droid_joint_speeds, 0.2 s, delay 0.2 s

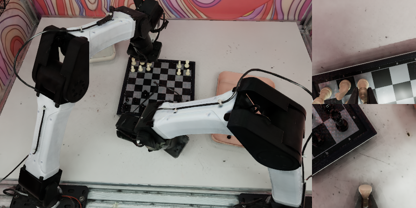R joints 70 116 73 -56 29 108, 189 -33 14, 41 -29 -86, -59 -81 0, 8. L joints -29 131 110 -48 -4 -11, 470 65 55, 33 -10 -94, -29 -96 0, 9. Camera -126 1 708, 53 4 -85, 5 -100 -1

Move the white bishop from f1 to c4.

[0.00, 0.00, 0.00, 0.00, 0.00, 0.00, 1.00, -0.13, -0.25, -0.01, -0.10, -0.02, -0.10, 1.00]
